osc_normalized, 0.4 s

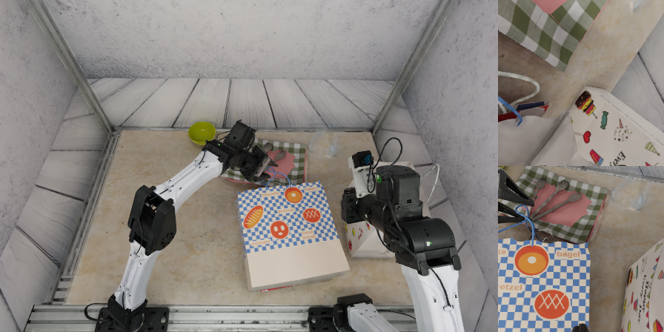R 234 -263 360, 72 15 -68, 21 -98 0, 0. L 424 -99 176, 16 -72 -67, 51 -52 68, 40. Camera -102 -17 959, 57 -1 -82, 0 -100 1

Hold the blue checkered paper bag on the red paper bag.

[0.000, 0.000, 0.000, 0.000, 0.000, 0.000, 1.00, -0.009, 0.016, 0.026, -0.010, -0.006, -0.004, 0.13]
